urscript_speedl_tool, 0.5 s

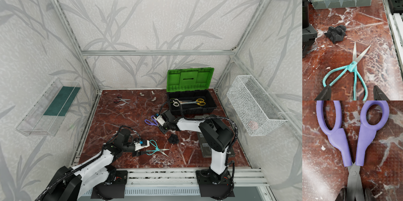R 64 864 440, -36 87 34, 69 0 72, 23. L -36 789 261, 85 51 13, 9 10 -99, 51. Camera 879, -1 77 63, 100 1 0

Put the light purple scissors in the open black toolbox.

speedl(in_tool([0.000, 0.000, 0.000, 0.00, 0.00, 0.00]), a=5) # right
rq_move(255) # right
speedl(in_tool([0.000, 0.000, 0.000, 0.00, 0.00, 0.00]), a=5) # left
rq_move(113) # left
